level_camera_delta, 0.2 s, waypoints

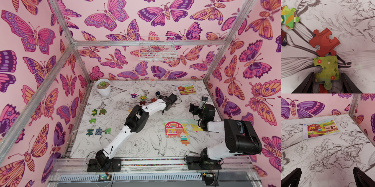R 438 785 524, 12 42 90, 99 3 -14, 92. L 149 865 577, -17 79 58, 96 0 29, 48. Camera 879, 0 77 63, 100 0 0

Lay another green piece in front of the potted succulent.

R500500500500500500501 L498503500498500501493
